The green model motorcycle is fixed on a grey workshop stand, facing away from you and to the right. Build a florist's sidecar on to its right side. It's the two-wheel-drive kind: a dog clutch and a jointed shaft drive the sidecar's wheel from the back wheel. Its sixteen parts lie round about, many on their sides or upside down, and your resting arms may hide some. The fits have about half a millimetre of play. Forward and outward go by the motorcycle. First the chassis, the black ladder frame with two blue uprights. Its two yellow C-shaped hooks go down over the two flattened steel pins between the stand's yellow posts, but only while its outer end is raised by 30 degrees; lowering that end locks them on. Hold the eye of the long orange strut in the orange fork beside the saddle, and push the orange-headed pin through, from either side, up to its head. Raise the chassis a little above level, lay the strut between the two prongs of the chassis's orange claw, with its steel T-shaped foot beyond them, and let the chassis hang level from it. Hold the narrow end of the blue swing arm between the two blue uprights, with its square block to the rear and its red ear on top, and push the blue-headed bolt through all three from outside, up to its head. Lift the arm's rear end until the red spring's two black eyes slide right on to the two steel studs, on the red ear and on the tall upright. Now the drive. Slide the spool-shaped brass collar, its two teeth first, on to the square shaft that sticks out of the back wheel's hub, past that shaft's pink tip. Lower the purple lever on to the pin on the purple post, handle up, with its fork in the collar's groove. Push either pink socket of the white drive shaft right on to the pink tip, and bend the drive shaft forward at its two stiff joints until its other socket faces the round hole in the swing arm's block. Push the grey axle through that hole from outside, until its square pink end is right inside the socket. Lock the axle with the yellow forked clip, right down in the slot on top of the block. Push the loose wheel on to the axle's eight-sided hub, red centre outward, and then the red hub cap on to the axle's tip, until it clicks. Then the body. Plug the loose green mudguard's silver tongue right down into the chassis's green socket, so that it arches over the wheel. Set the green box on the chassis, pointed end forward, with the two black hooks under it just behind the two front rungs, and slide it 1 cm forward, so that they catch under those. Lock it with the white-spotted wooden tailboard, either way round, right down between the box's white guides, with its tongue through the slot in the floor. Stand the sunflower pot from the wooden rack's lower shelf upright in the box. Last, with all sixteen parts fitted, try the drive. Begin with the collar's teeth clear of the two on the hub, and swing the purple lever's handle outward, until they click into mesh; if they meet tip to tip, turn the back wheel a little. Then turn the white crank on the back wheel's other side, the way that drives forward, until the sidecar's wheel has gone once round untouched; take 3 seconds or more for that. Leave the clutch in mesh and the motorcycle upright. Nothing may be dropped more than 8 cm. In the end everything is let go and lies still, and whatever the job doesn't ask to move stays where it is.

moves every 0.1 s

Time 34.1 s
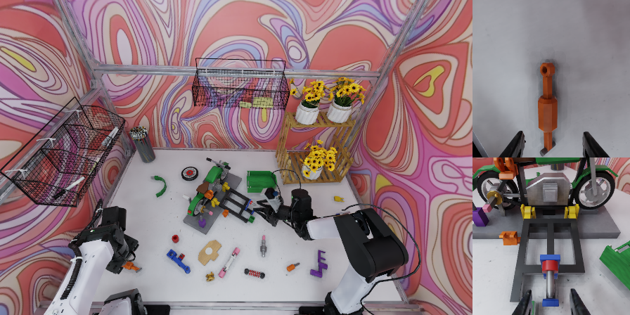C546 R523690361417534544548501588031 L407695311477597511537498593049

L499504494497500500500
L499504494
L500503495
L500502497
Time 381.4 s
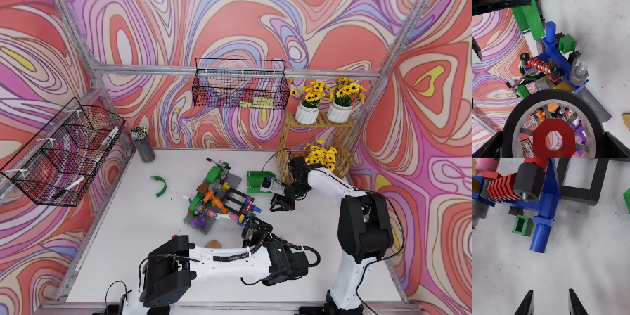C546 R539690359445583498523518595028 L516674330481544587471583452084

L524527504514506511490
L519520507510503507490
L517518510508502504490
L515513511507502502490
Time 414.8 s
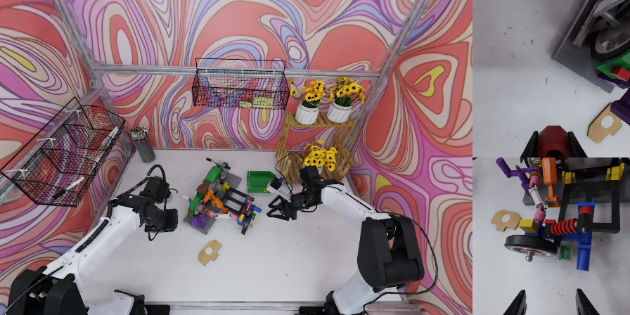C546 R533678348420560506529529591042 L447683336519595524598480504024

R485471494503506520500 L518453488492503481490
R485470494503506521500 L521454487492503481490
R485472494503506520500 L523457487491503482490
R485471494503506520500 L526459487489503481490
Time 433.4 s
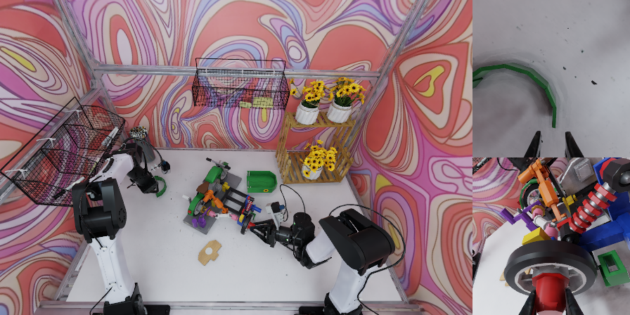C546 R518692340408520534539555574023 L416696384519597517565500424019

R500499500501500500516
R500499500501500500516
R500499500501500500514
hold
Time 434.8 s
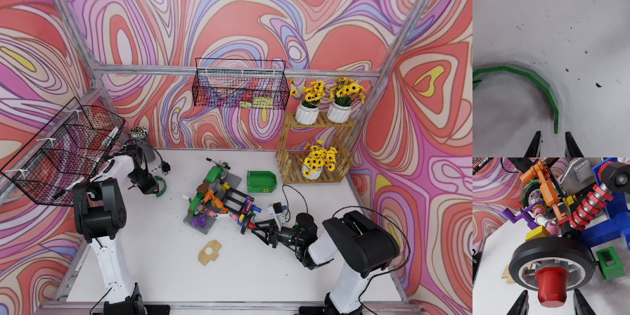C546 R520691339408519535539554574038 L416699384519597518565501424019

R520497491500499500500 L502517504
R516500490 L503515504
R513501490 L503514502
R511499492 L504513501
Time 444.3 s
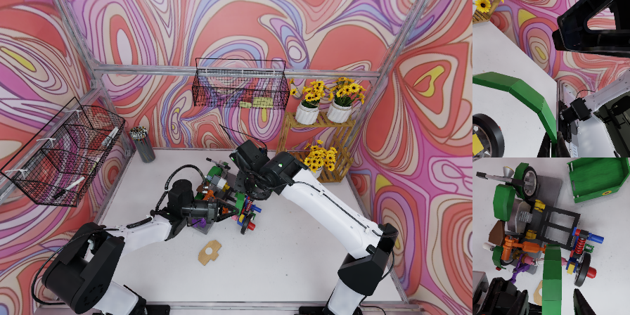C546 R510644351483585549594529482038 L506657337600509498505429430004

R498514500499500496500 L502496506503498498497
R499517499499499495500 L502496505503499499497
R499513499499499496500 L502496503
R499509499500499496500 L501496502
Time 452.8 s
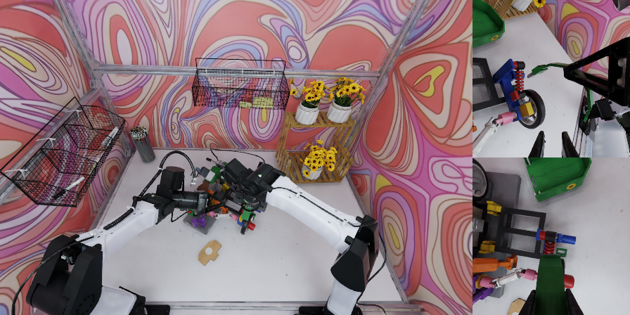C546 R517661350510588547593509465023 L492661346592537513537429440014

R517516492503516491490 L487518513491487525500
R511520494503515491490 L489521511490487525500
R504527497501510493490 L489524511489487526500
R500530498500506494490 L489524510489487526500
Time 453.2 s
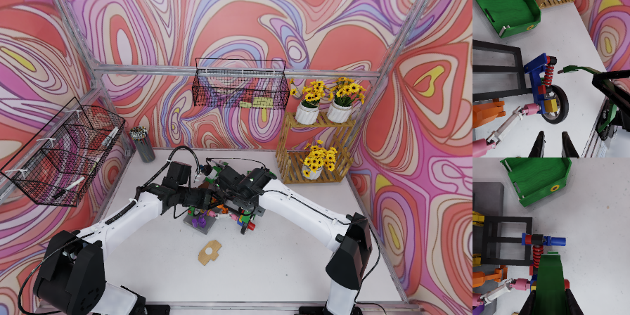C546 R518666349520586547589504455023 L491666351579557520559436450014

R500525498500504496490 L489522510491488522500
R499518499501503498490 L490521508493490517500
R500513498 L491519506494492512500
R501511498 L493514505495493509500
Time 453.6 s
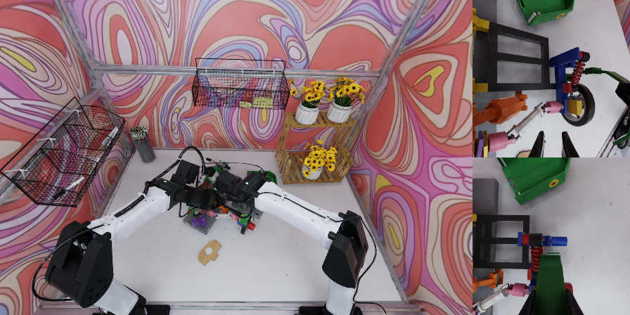C546 R518670350521586547588504453023 L490673353568571521572444458014

R501511497 L495508505497495507500
R502510497 L497502505498496505500
R502512496500501497490 L497498504499497504500
R502515496499501497490 L497496502499498502500
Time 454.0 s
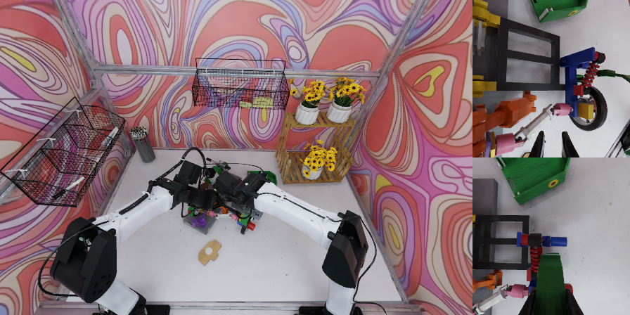C546 R518670350522585547588503453023 L489676354564574522575447461014

R502517496499501496490 L497496501
R501516496499501497490 L498496500
R501513496499501497490 L498496500
R502510495 L498496500
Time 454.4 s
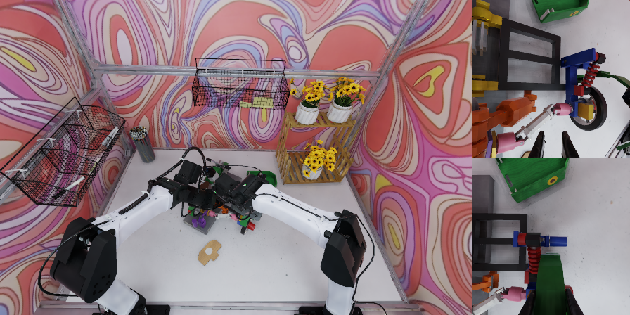C546 R518673350523586546588502453023 L489675354563574522576447462014

R502508495 L499497500
R502508495
R502508495
R502506496
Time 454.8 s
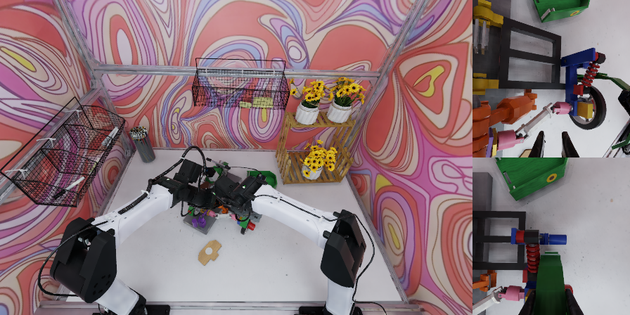C546 R518674349524586546588501453023 L489675354563575522576447463014

R502504498
R502502500
R502501500
hold
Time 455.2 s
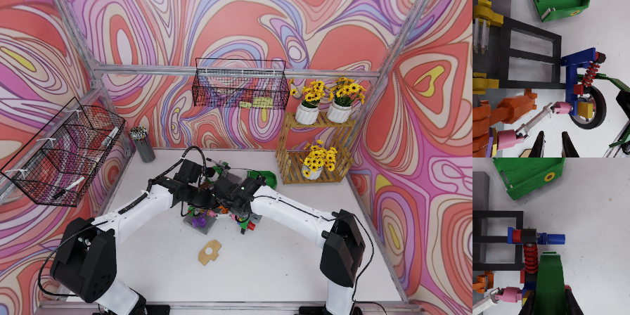C546 R518675349525585546588500452023 L489675354563575522576447463014

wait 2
R499502499
R497504498499500501490
R497505499
R497504499
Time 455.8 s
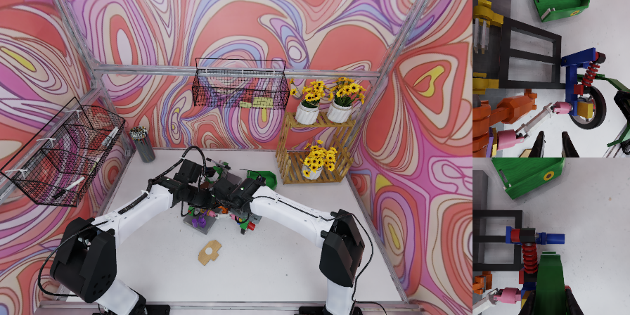C546 R518676348525585546588500452023 L489675354563575522576447463014

R498503499
R498503499
R499502499
R499501499
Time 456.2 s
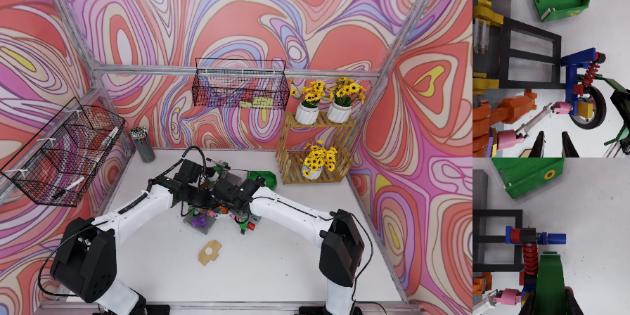C546 R518676349525585546588500452023 L489675354563575522576447463014

hold
R498500499
hold
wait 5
R499500499
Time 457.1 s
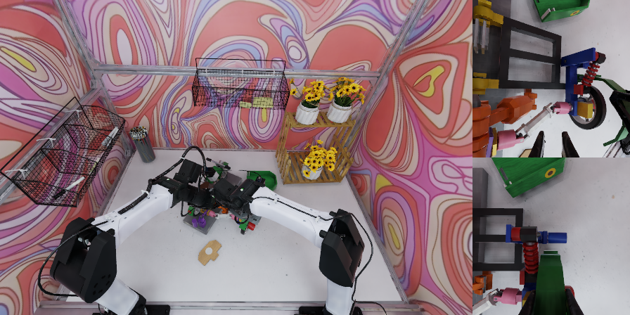C546 R517677348524586546588501452023 L489675354563575522576447463014

R499501499
hold
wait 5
R500501500
hold
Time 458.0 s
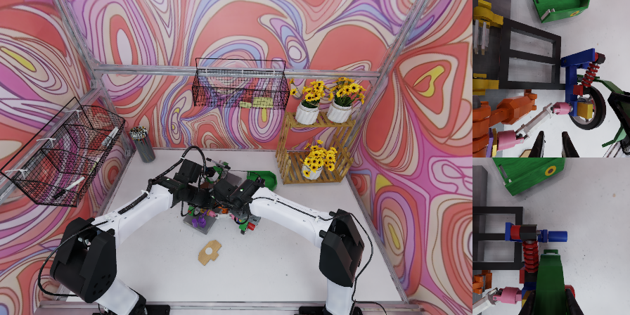C546 R517677348524586545588501452023 L489675354563575522576447462014

R500501500
R500501501
R499501501
R500503500
R500504500
R501504500
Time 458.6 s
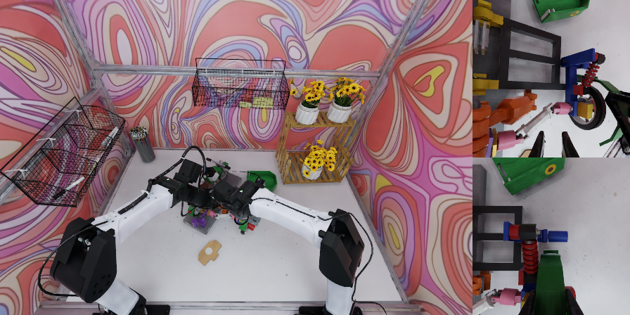C546 R517678348524586545588501452023 L489675354563575522576447462014

hold
hold
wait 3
R499502501499499501490
R499505501497499501490
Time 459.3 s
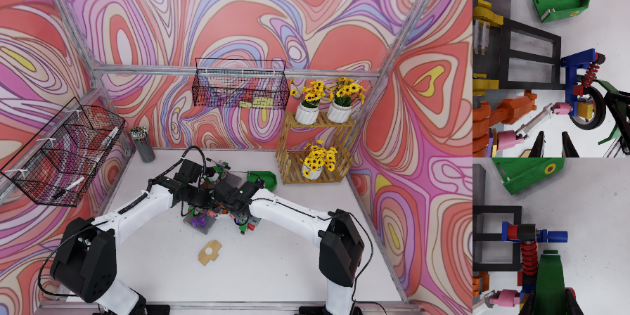C546 R517679348524586545588501452023 L489675354563575522576447462014

R499506502
R500508502498500501490
R500509502
R500510503
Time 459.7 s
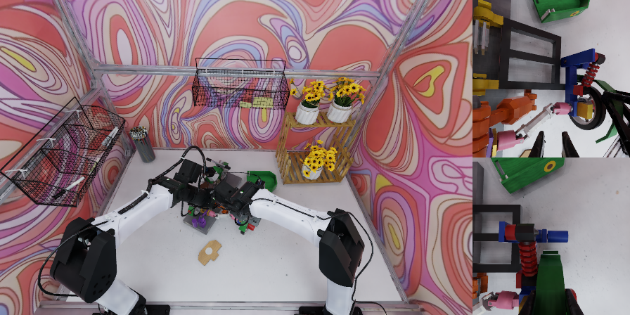C546 R517680348524586545588501452023 L489675354563575522576447462014

R500509501500500500490
R500510499500500498490
R500508499
R499504500
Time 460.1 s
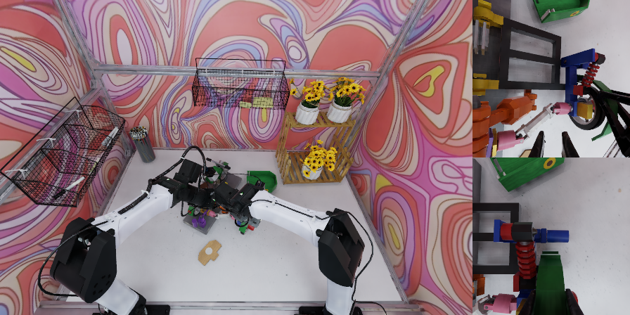C546 R517682348524586545587501452023 L489675354563575522576447462014

R499504500
R499504500
R499504500
R500503500
R500503500
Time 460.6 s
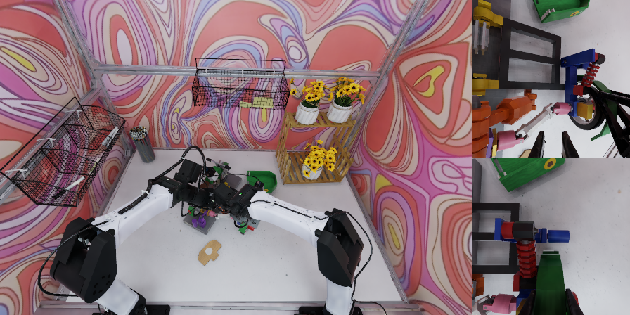C546 R517682348525585546588500452023 L489675354563575522576447462014

R500503500
R500503501
R500503500
R500502500
R500502500
R500502500
R500502501
R500502501
R500502500
R501501500
hold
R500501500500500500515
R500501500500500500515
R500500500500500500514
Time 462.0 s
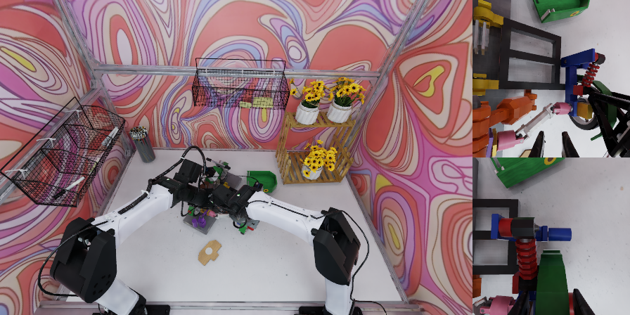C546 R517684348525586545588499452037 L489675354563575522576447462014

R501494501
R502491500
R502491500
R502492500
R502492500
R502492500
R501493500
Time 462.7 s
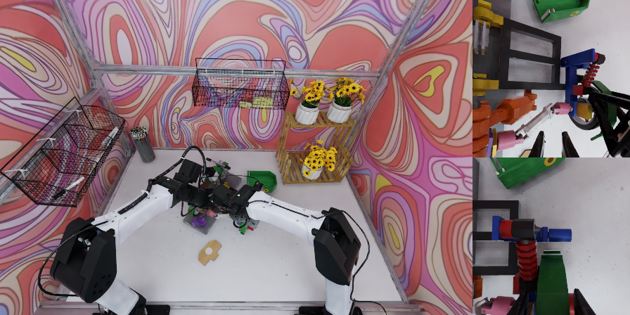C546 R517684348525586545587500451037 L489675354563575522576447462014

R501496500
hold
hold
hold
R502494496499500498500
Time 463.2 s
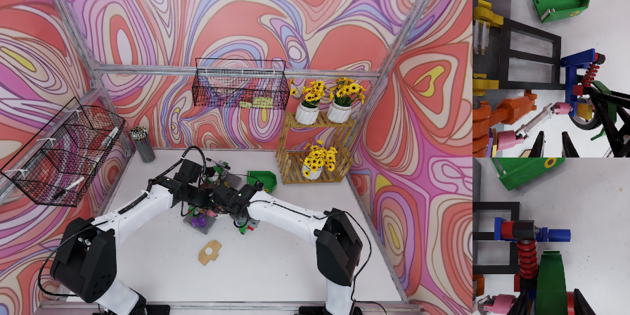C546 R517683348525586545587500451037 L489675354563575522576447462014

R504489491499500497500
R499477485
R491465482
R489461493501503504490
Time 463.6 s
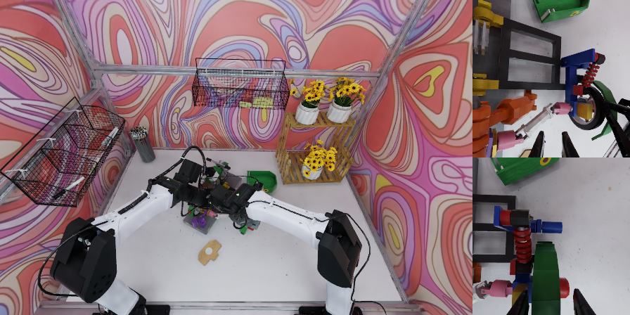C546 R516677344526586544588497453036 L489675354563575522576447462014

R495464504500507507490
R505478516497513509494
R511491521493517511500
R512503524490519512500
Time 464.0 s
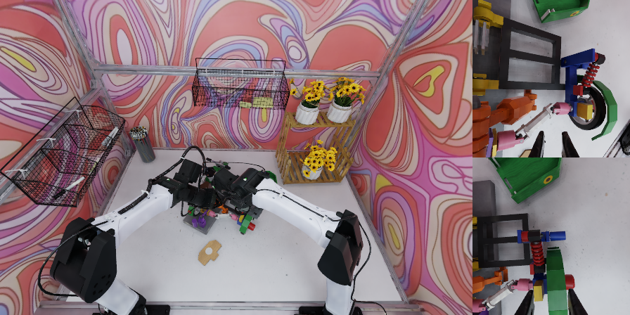C546 R518667350522588542582506443028 L489675354563575522576447462014

R508511524488519513500
R504516524487519514500
R502517523488519515500
R502517523488519515500
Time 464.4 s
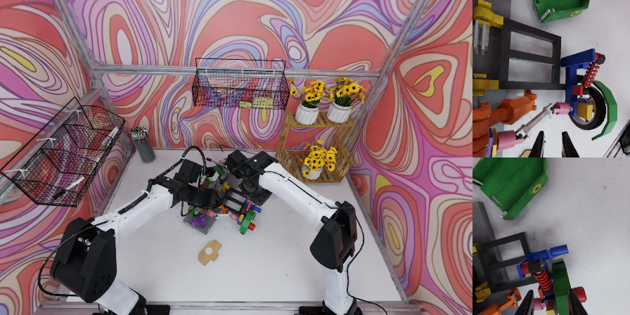C546 R523669359517594530568510428028 L489675354563575522576447462014

R502517523488519516500
R501517524488519516500
R501519524488519516500
R501520523488519516500
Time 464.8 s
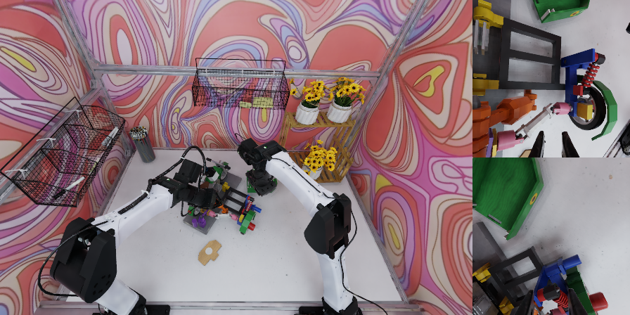C546 R526672367508598519551512415028 L489675354563575522576447462014

R501521522488519516500
R500521522488520516500
R500521523488520517500
R499523522488520517500
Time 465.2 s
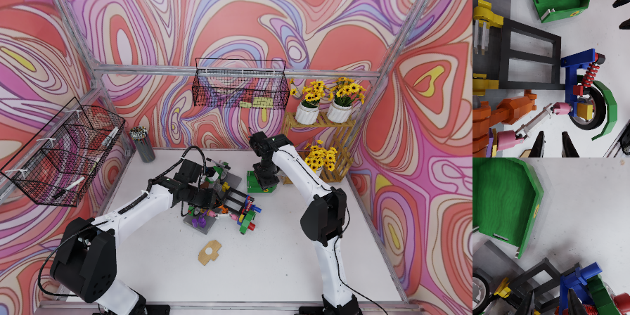C546 R530676376497599511532511406028 L489675354563575522576447462014

R500524521487520517500
R499525521487520517500
R498525519488518516500
R496521511490514512500
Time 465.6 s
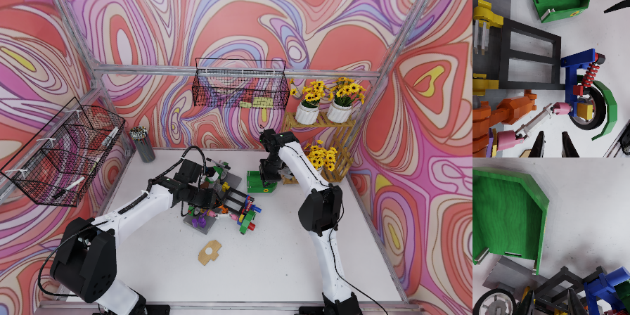C546 R533681383484599505512507401028 L489675354563575522576447462014

R494520507492510509500
R494519506494508507500
R493519507495506507500
R494521508496505506500
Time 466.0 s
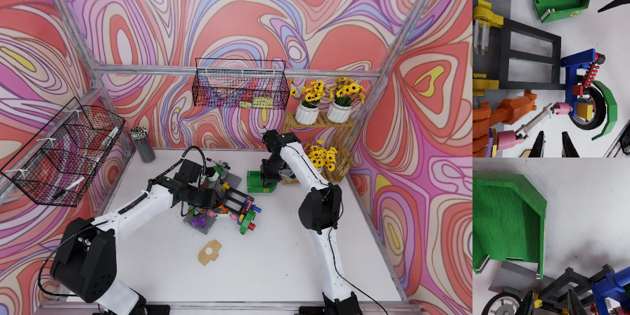C546 R532683385479598503506504400028 L489675354563575522576447462014

R495523508495504505500
R497524508495504504500
R497524508495504504500
R497520508496504504500
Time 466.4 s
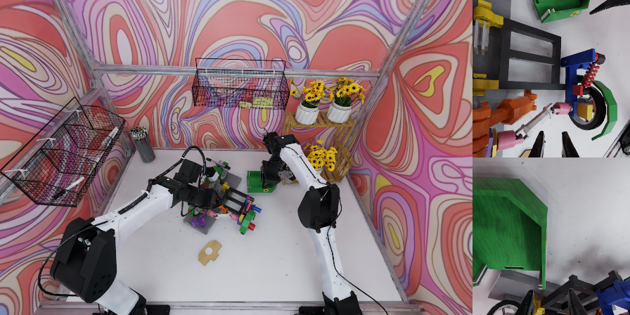C546 R533688386477597500504501400028 L489675354563575522576447462014

R496515508498504504500
R495512507498503504500
R495511505498503503500
R495511504498503503500
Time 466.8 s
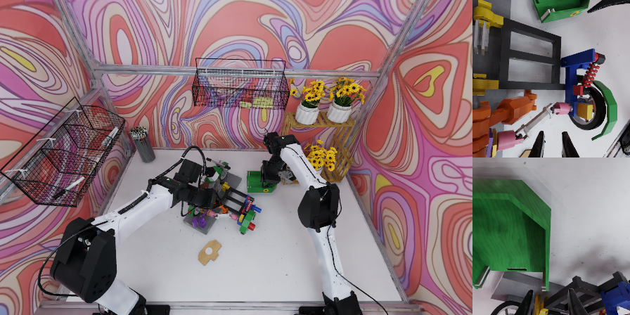C546 R533688387476597501503501400028 L489675354563575522576447462014

R496512503498502503500
R496512503498502503500
R497511502497502502500
R498509501
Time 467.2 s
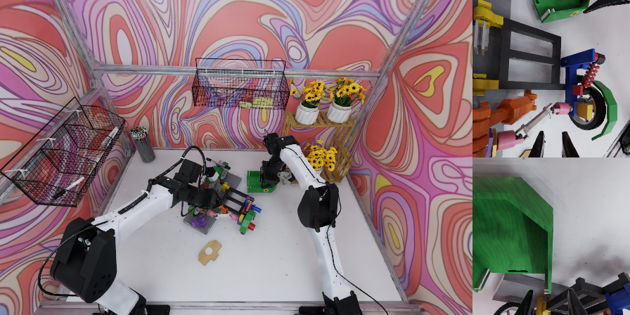C546 R532691387474597500501500400028 L489675354563575522576447462014

R499505501
hold
R500495500
R501495500
